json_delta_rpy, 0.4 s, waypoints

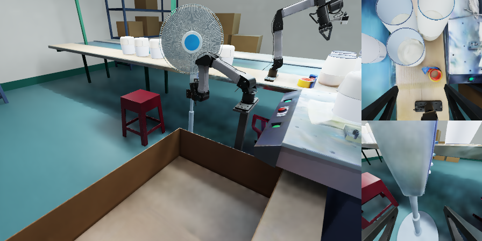R -461 -81 -97, -49 85 -19, 86 50 2, 91. L 270 354 310, 47 0 -88, -1 -100 0, 92. Camera 231 -1288 421, -49 72 -49, 82 57 1

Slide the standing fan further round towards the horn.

{"right": {"position": {"x": -45.4, "y": 45.7, "z": 24.2}, "rotation": {"roll": 8.8, "pitch": 5.2, "yaw": 3.5}, "grip": 1.00}, "left": {"position": {"x": -0.1, "y": -0.1, "z": 0.1}}}
